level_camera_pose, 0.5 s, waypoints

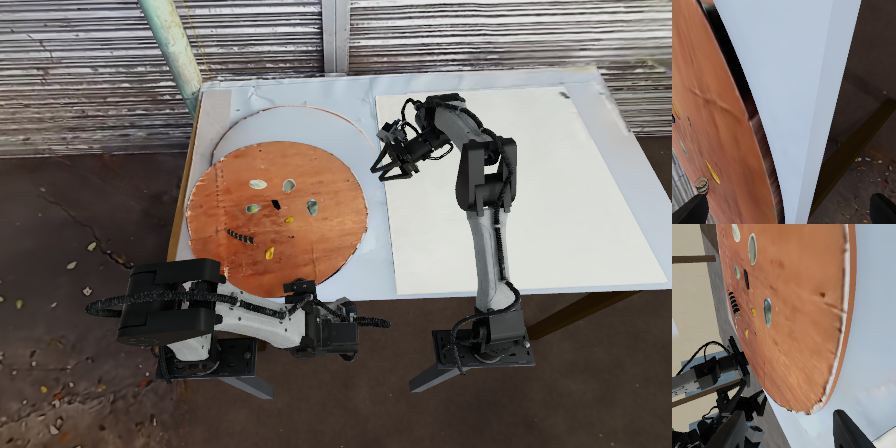R 108 781 580, -82 50 -29, 48 86 15, 50. L -81 845 266, -11 73 67, 9 68 -73, 93. Camera 860, 0 88 48, 100 0 0
R527695395418550471548586515050 L480711316489573567509568427093

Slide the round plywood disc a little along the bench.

R528697394418550471548587515050 L480725317492581558502558419094
